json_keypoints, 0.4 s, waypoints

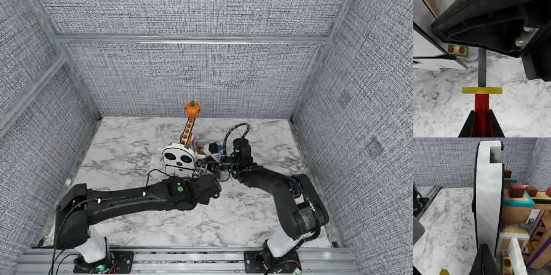R 314 -34 176, 11 98 -17, 99 -11 0, 0. L 226 -42 141, 60 -17 -78, -24 -97 3, 16. Camera -128 -60 869, 64 -1 -77, 0 -100 1
{"right": {"points": [300.4, -151.8, 196.4, 303.6, -33.2, 175.7, 323.5, -35.5, 175.6]}, "left": {"points": [154.6, -21.2, 235.1, 221.9, -59.1, 141.5, 230.5, -24.2, 140.5]}}

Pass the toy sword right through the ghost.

{"right": {"points": [301.3, -152.0, 196.7, 304.5, -33.4, 176.1, 324.3, -35.6, 176.0]}, "left": {"points": [153.7, -18.7, 231.4, 223.3, -45.6, 136.9, 227.9, -26.2, 136.9]}}
